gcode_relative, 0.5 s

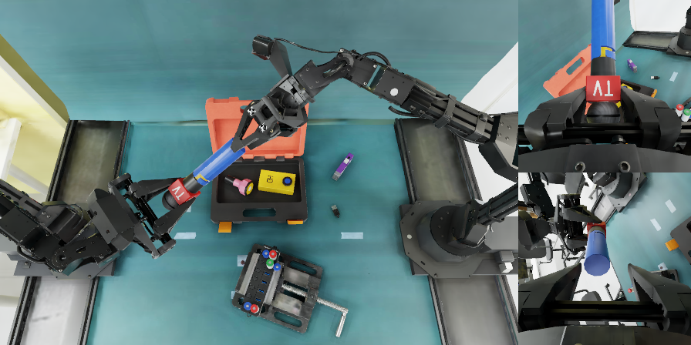R 81 24 382, -34 74 -58, 51 -37 -78, 59. L 21 143 315, 63 -73 -24, -77 -58 -26, 40. Camera -202 -7 873, 42 1 -91, 0 -100 -2

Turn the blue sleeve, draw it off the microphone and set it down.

T1 G91 G1 X0.4 Y0.7 Z0.1 A-0.1 B-0.2 C0.2 S59.8
T2 G91 G1 X0.2 Y-0.1 Z0.2 A-0.1 B0.5 C-0.2 S0.0
